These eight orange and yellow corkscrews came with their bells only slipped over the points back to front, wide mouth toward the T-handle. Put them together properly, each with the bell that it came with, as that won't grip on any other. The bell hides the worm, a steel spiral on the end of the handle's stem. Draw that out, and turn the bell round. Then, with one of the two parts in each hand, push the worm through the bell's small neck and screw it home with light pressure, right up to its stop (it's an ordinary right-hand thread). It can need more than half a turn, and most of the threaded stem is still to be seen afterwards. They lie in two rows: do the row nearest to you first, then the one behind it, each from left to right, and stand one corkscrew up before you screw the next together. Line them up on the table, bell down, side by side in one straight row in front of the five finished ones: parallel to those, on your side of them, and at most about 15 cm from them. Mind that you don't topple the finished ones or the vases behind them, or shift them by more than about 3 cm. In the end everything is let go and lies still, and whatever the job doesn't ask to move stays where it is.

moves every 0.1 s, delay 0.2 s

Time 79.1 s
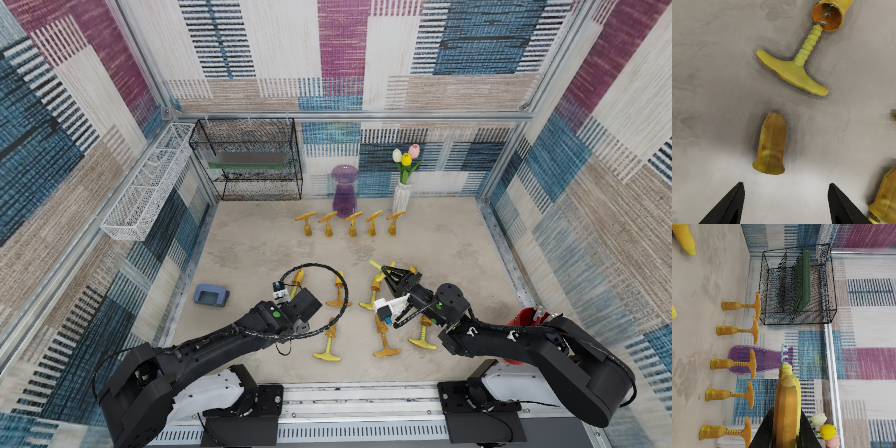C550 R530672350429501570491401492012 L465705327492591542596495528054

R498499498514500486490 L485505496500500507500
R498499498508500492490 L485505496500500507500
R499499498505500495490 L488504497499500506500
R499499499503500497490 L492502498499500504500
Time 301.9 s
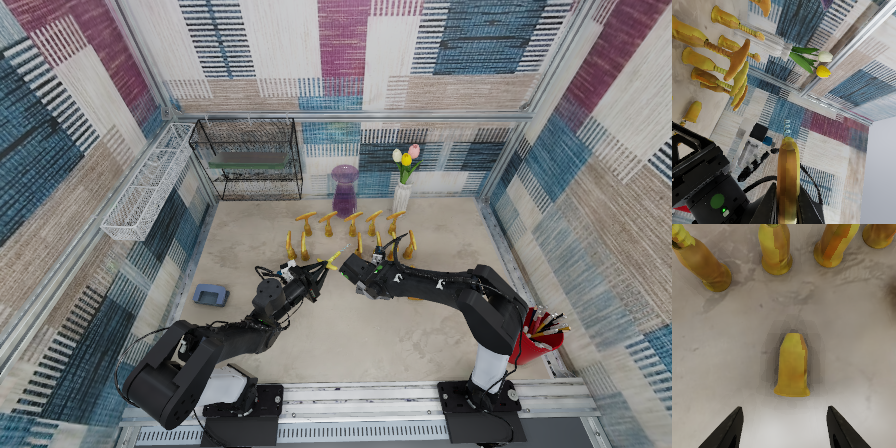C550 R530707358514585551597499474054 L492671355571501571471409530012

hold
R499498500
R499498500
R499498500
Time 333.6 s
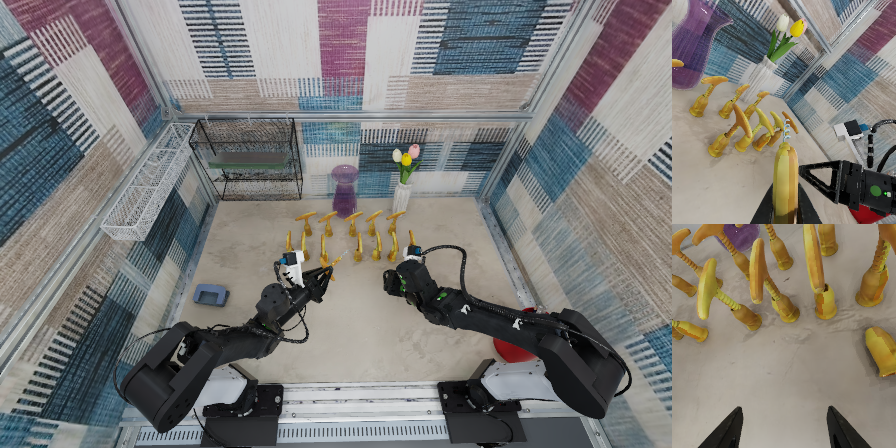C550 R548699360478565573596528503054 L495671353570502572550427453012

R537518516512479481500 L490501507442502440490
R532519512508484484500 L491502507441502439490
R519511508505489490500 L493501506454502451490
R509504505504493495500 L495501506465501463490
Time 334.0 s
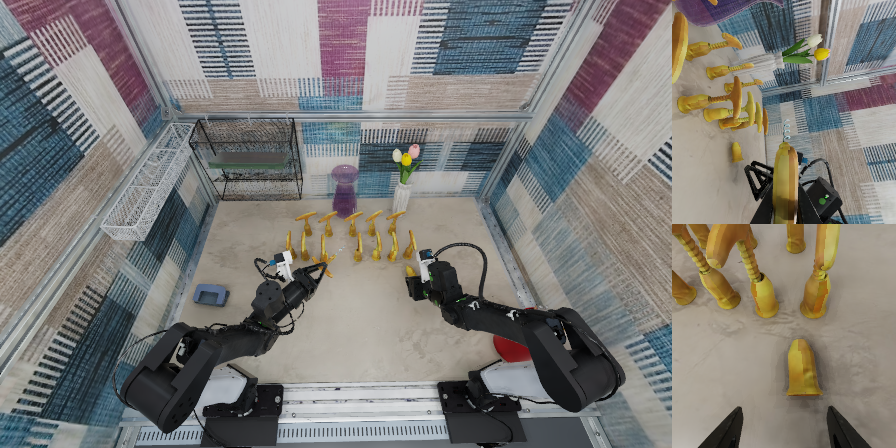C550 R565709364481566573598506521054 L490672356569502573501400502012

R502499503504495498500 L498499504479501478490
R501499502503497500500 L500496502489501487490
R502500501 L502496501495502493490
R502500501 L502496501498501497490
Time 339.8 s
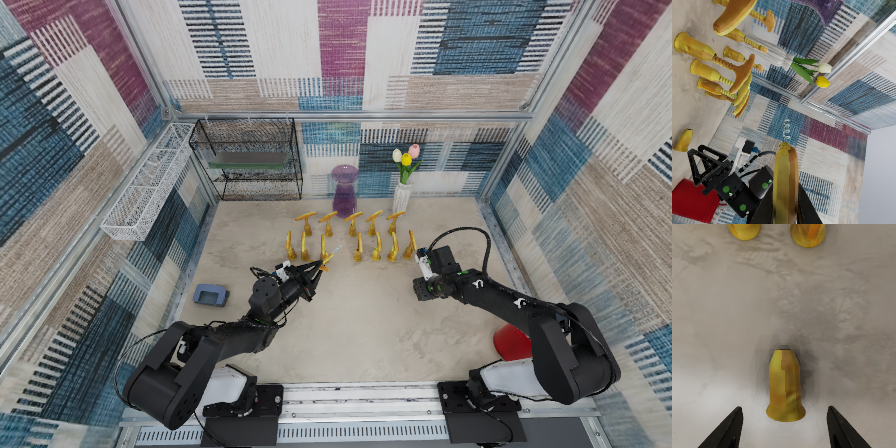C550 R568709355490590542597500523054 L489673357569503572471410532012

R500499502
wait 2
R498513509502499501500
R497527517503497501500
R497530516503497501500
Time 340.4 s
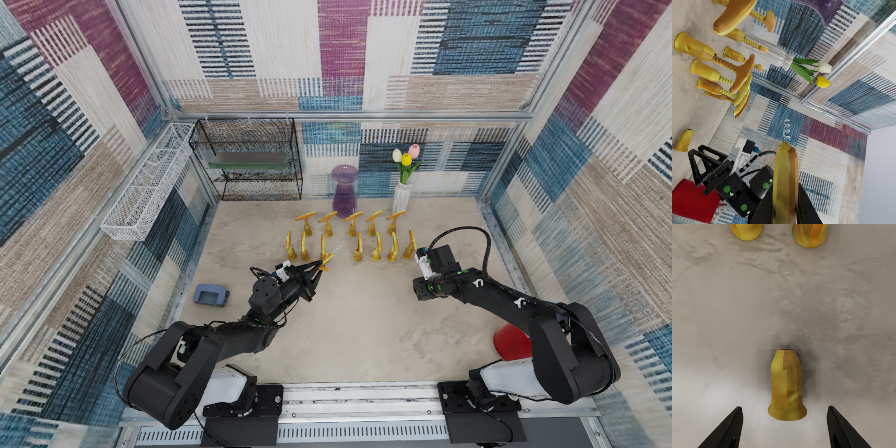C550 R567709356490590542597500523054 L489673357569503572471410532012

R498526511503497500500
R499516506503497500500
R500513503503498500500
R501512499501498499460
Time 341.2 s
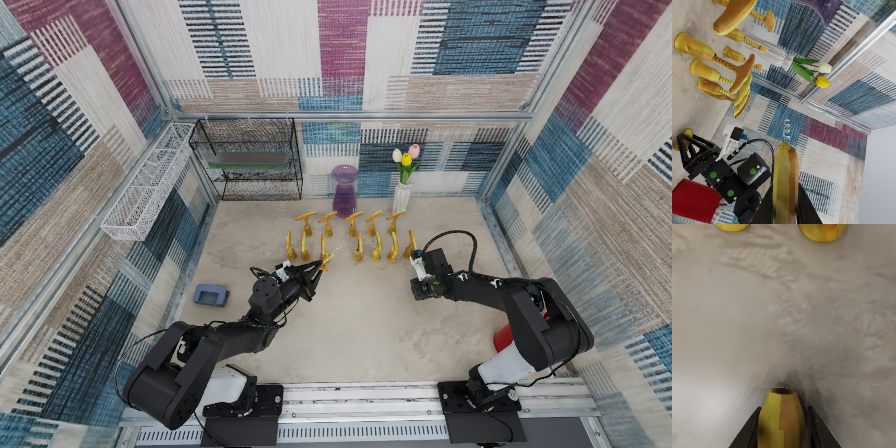C550 R566719361488590543597501524029 L489673357569503572471410532012

R503506495500498499473
R503506495
R503506494
R503506494
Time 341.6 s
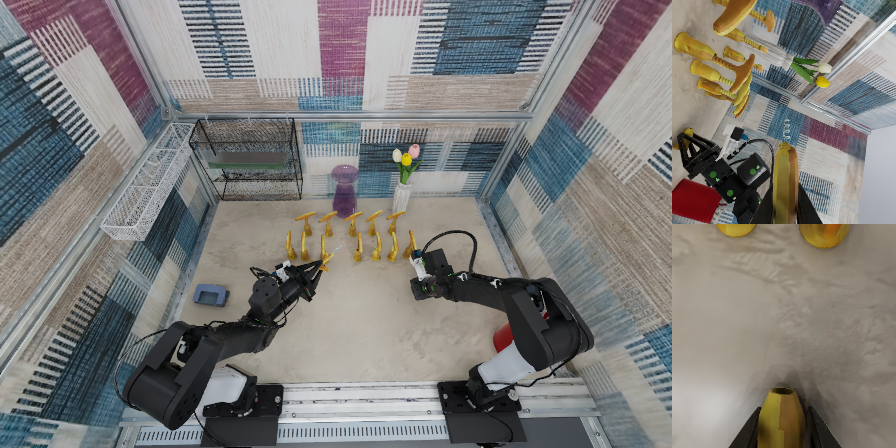C550 R566719361488589544597501525029 L489673357569503572471410532012

R503506494
R508499475493501497490
R512491457489502496490
R504472454493495497490
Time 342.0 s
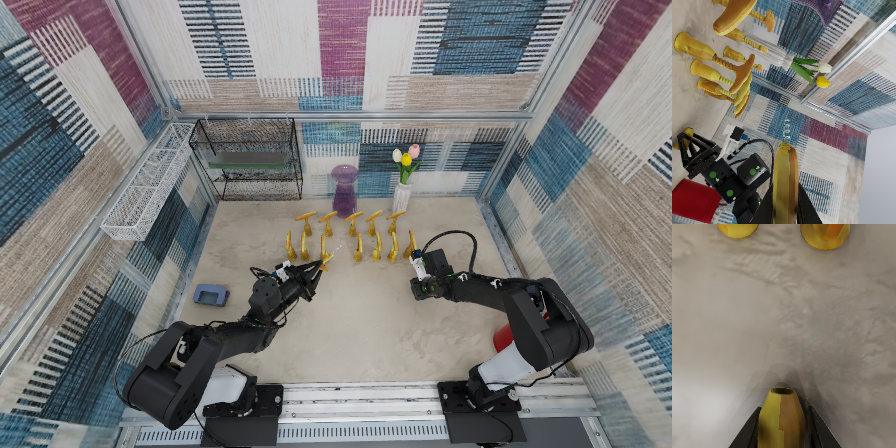C550 R566719361488589544597501526029 L489673357569503572471410532012

R493453465501488500490
R478456484506476501490
R470467497506466500490
R461474510509455499490
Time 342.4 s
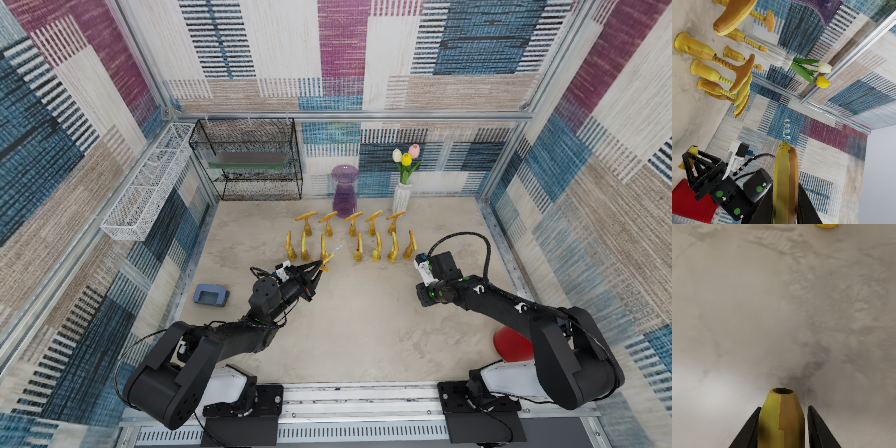C550 R566707351484589544594500533029 L489673357569503572471410532012

R453472517512447499490
R445467522519439500490
R439462525525434501490
R435459527532431503490
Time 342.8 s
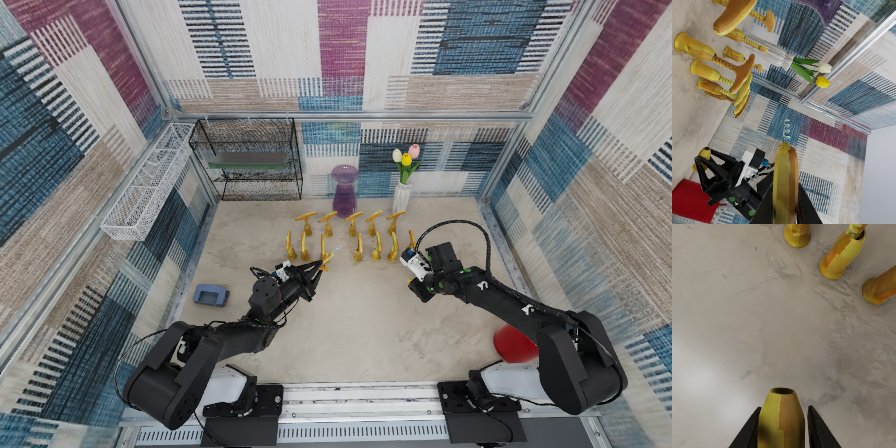C550 R554700357467585540571495570029 L489673357569503572471410532012

R432457528537429504490
R432456528542431506490
R433455527545433507490
R437457524545439508490
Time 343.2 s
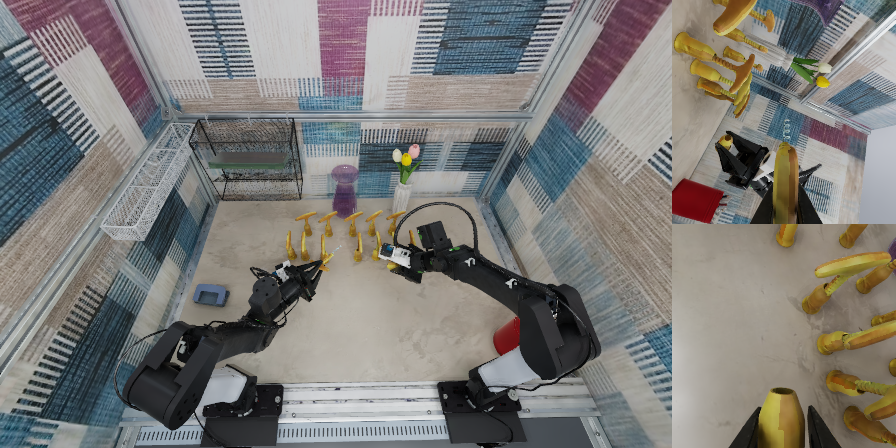C550 R537691369441574533516470594029 L489673357569503572471410532012

R440459522544444509490
R447463518540454510490
R453467515536461510490
R459474505528471508490
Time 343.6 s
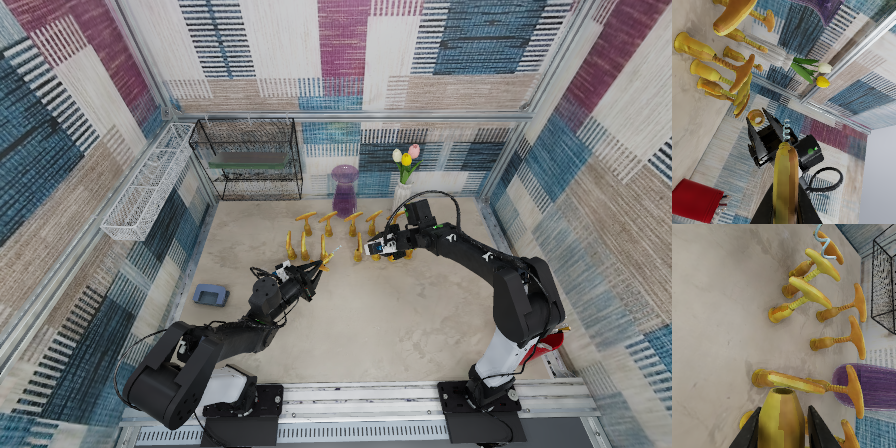C550 R520680380422558523472435570029 L489673357569503572471410532012

R461478499521479507490
R468485488513485505490
R474490482507490504490
R483492486503493503490
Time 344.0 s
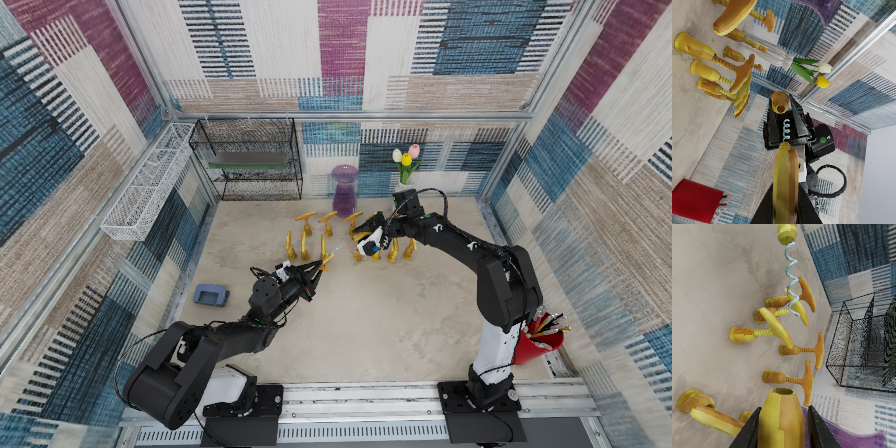C550 R510676382414549517463419546029 L489673357569503572471410532012

R489495489501496502490
R494495492500497502490
R495495493500497502490
R495496492500497501490
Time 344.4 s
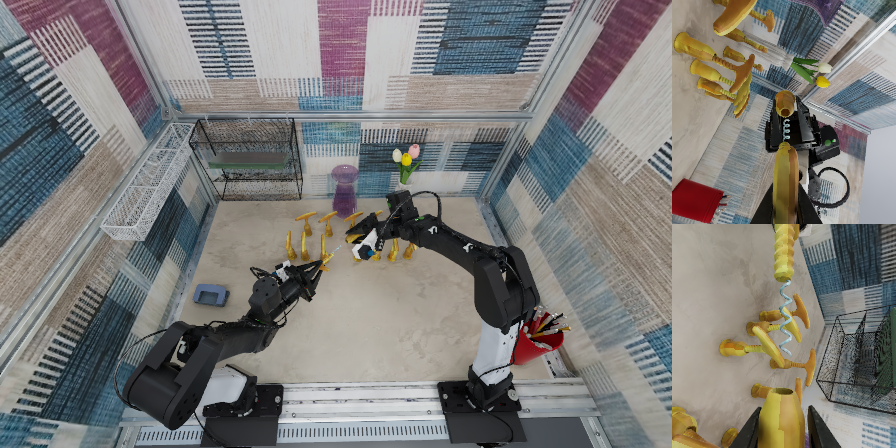C550 R507675380413548515462418542029 L489673357569503572471410532012

R495496492500497501490
R495496493
R497496494
R499497496
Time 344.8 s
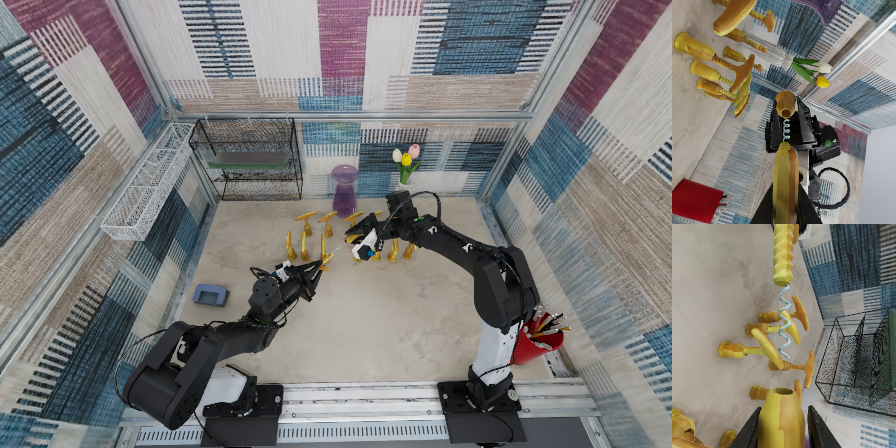C550 R506675379413547514462417541029 L489673357569503572471410532012

R501497498
R501498499
R501498499
R501498499
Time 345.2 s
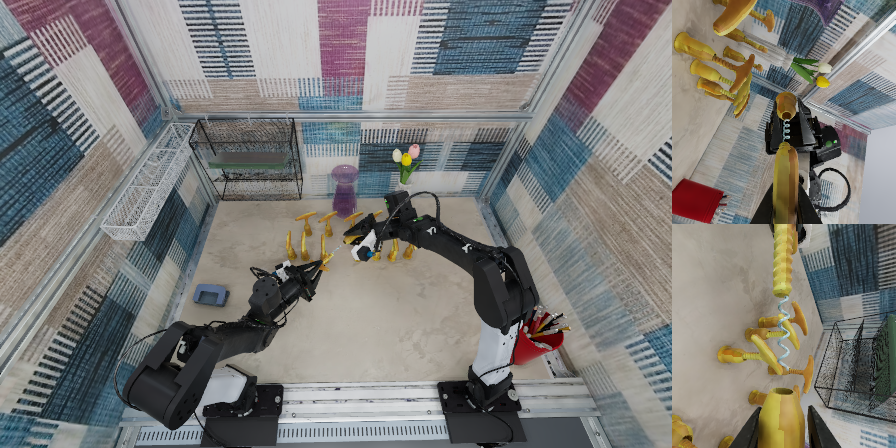C550 R506674379413547513462417541029 L489673357569503572471410532012

R501498499
R501498499
R500498500
hold
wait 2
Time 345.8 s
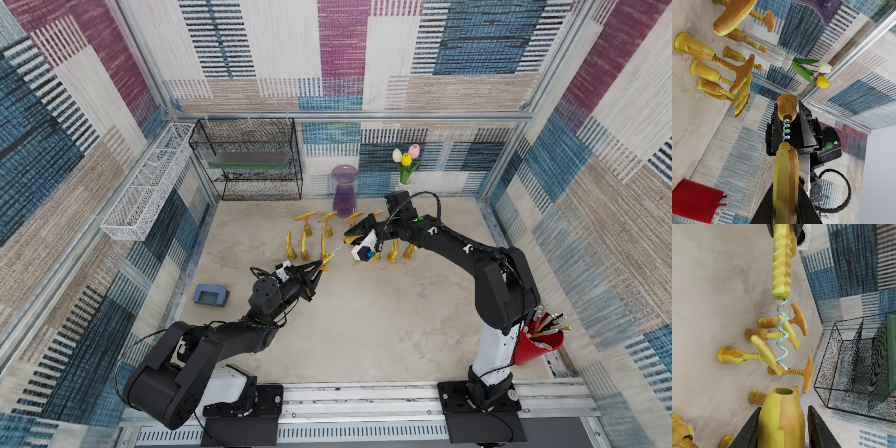C550 R506674378413547512462417541029 L489673357569503572471410532012

R499500499
R499500498
R498501496500499500490
R497501496
R497500497
R498500498
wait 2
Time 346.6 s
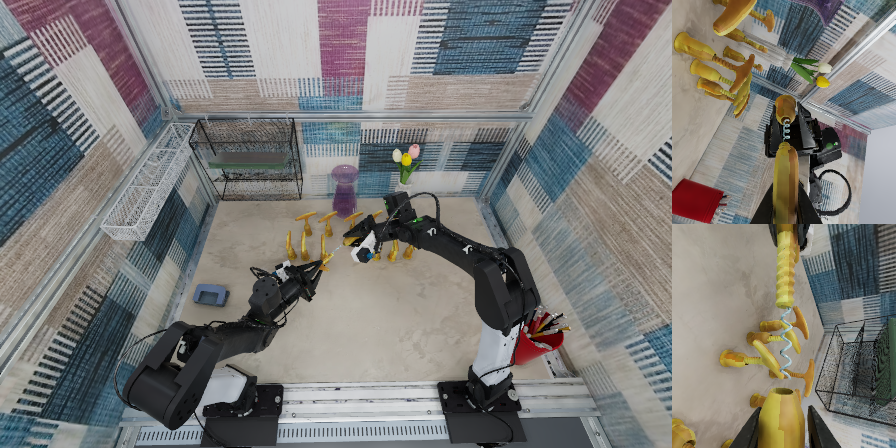C550 R505674377412547511461417541029 L489673357569503572471410532012

hold
R497500498500499501490
R495499497
R494499496
R493499495500498501490
R493498495
R494498496500498501490
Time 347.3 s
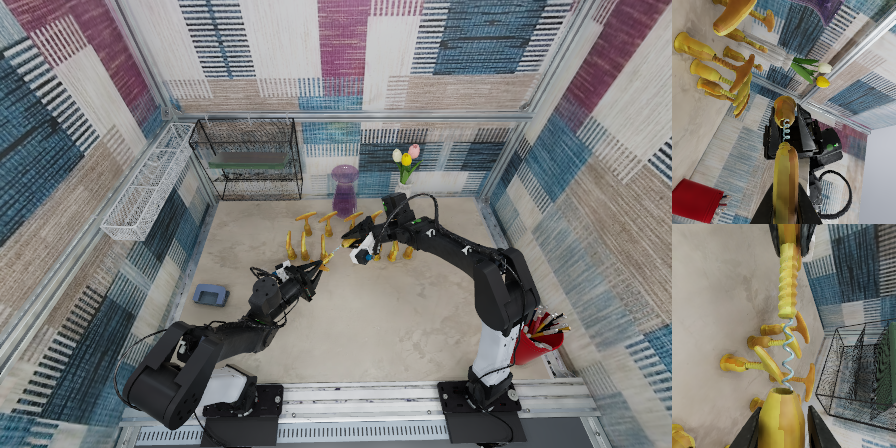C550 R504674375412547510460417540029 L489673357569503572471410532012

R493498495
R493498495500498501490
R493498495
R493498495500498501490
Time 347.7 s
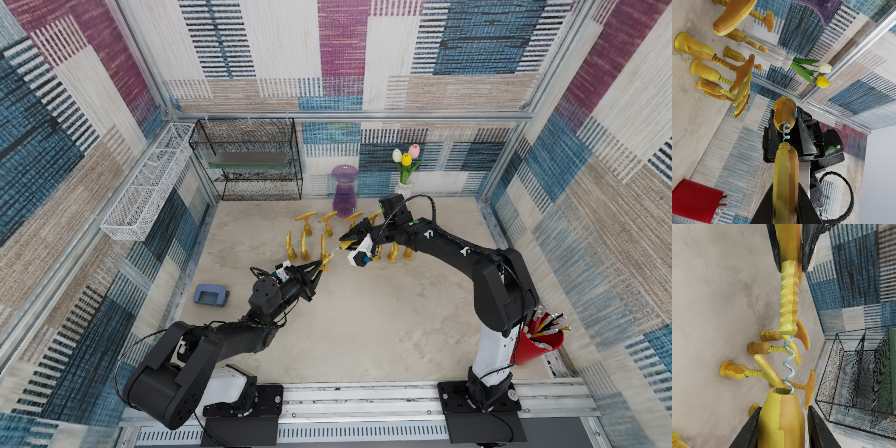C550 R502674374412547508460417539029 L489673357569503572471410532012

R493498495
R494498496500498501490
R494498495
R494498495500498501490
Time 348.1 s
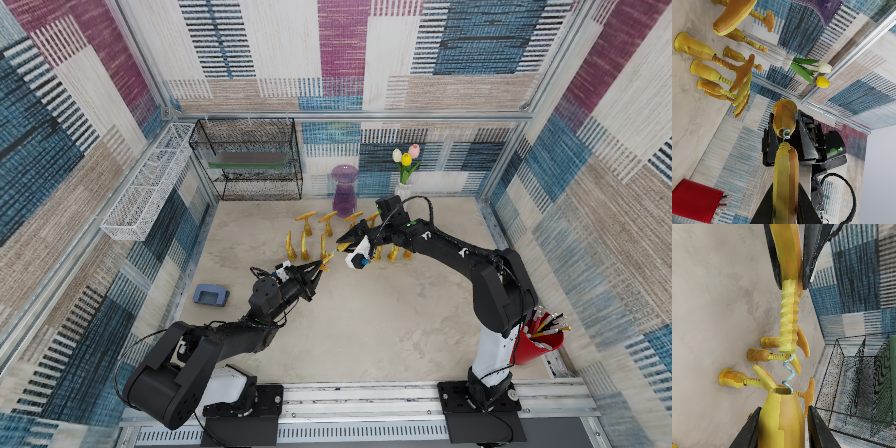C550 R500674372412547506459417539029 L489673357569503572471410532012

R493498495
R493498495500498501490
R493498494
R494498495500498501490
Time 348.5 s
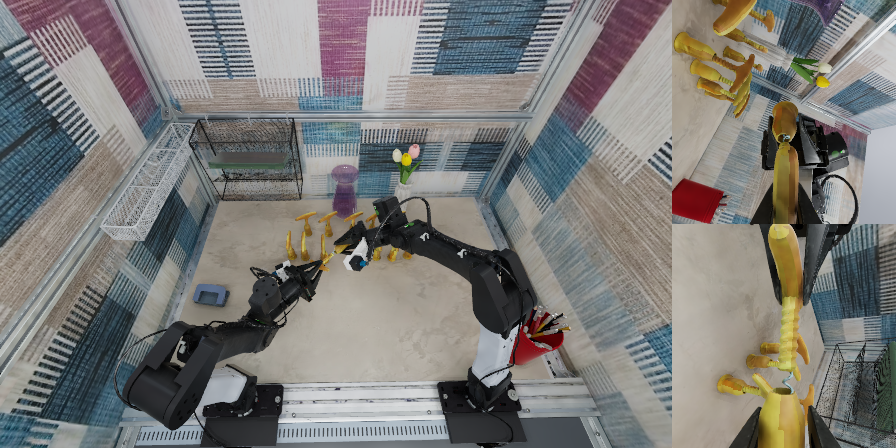C550 R498674370412547505458417538029 L489673357569503572471410532012

R494499494
R494499495500498500490
R494499494
R492499492500497500490
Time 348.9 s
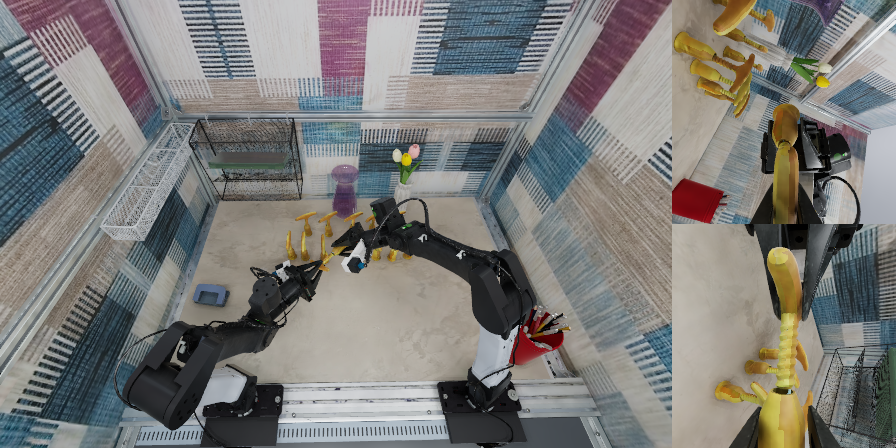C550 R497674369412547504458417537029 L489673357569503572471410532012

R490499490500497500490
R489499488499496500490
R500500500500500500490
hold
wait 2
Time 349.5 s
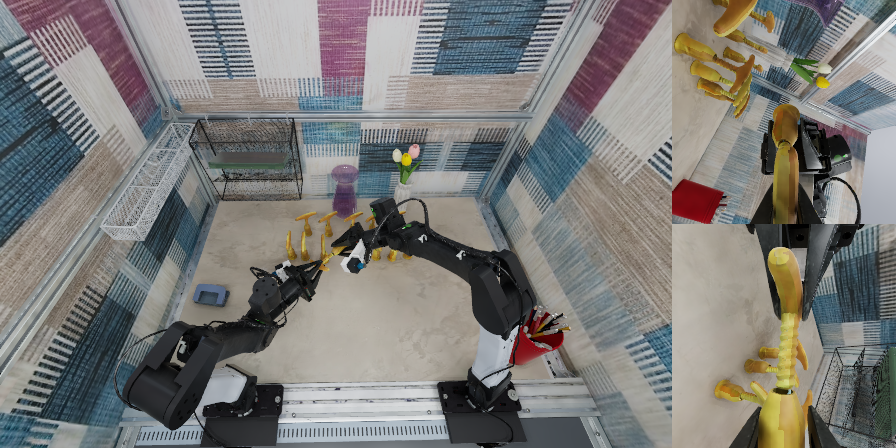C550 R496674369412547504458417536029 L489673357569503572470410532012

R496500496 L501500500503501503490
R493500492500498500490 L501500500507501507490
R491500490500497500490 L501500500516501518490
R490500488500496500490 L501500500525501527490
R490500488499496500490 L501501500531501534490
R491500489499496500490 L501501500534501537490
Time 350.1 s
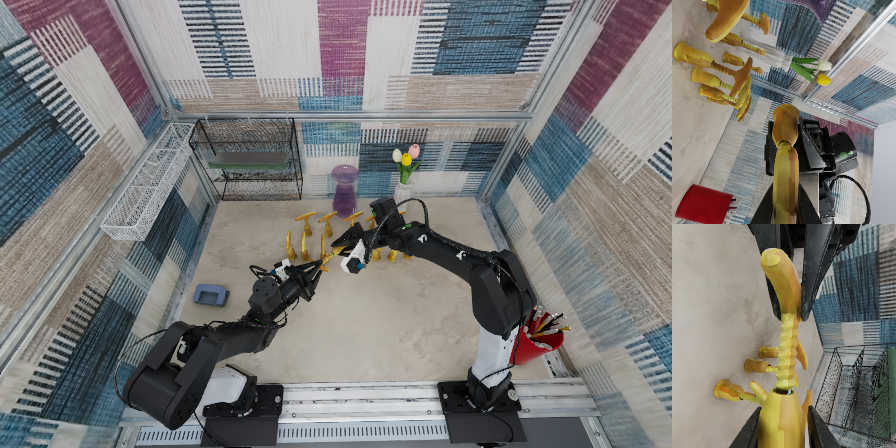C550 R496674369412547505458417536028 L489673357569503572482404521012

R492500490499497500490 L501501500536500539490
R492501490499497500490 L501501500536500540490
R493501491499497500490 L500501500537500541490
R494501492 L500502500537500541490
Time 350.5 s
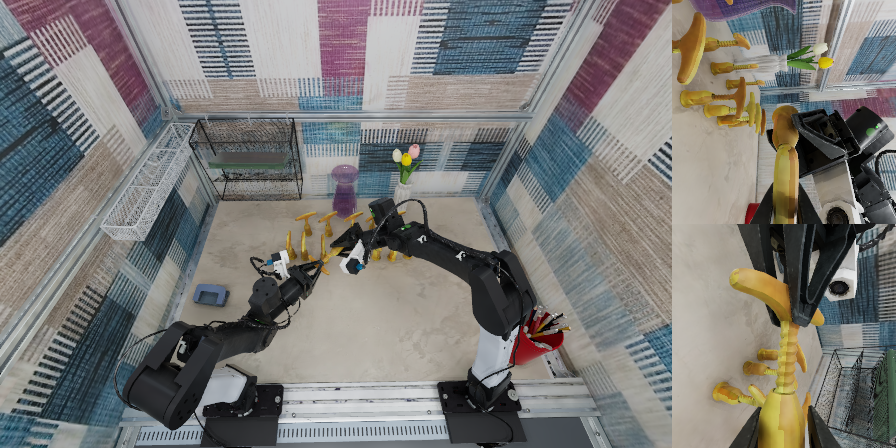C550 R496674368412547504457417535028 L489672357569503572512401493012

R495502493 L500502500537500541490
R495501492 L500501500537501541490
R495501493 L500501501538501541490
R495501493498497500490 L500501501538501541490
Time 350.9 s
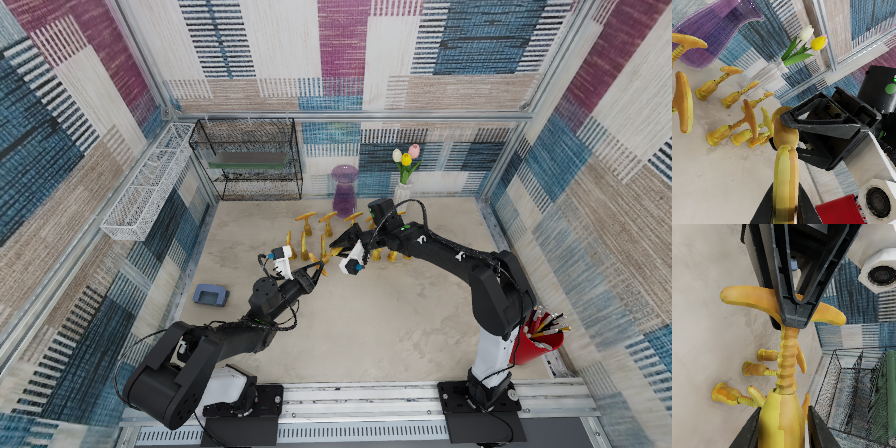C550 R495674368412547505457417535028 L489673357568504573550424457012

R495501493498497500490 L501501500538501541490
R495501492498497501490 L501500500538501541490
R496501492498497501490 L501500500539501541490
R496501492498497501490 L501500500539502542490
